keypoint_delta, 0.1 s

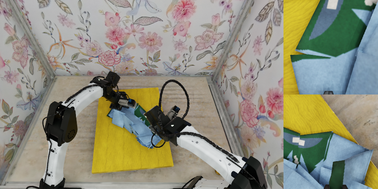R 91 716 400, 1 82 58, 81 33 -48, 12. L -80 780 558, 55 84 6, -34 29 -89, 0. Camera 877, 0 77 64, 100 0 0

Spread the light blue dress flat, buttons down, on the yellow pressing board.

R519510489493493506483495510 L474499484488507495486510497
